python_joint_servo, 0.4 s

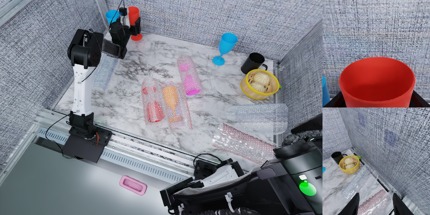R joints -53 38 84 -73 -11 -5, 118 -408 394, 68 -58 -45, -65 -76 0, 50. L joints 2 138 84 61 0 0, 649 330 166, 99 4 12, 4 -100 0, 79. Camera -91 -80 710, 41 13 -90, 30 -95 0
right.servo_j([-0.920, 0.663, 1.462, -1.270, -0.189, -0.094])
right.gripper.move(0.050)
left.servo_j([0.040, 2.414, 1.461, 1.064, -0.005, -0.001])
left.gripper.move(0.079)

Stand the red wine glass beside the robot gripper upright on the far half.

right.servo_j([-0.380, 0.566, 1.265, -1.215, 0.055, 0.054])
left.servo_j([0.041, 2.289, 1.474, 0.796, 0.003, 0.001])
left.gripper.move(0.066)
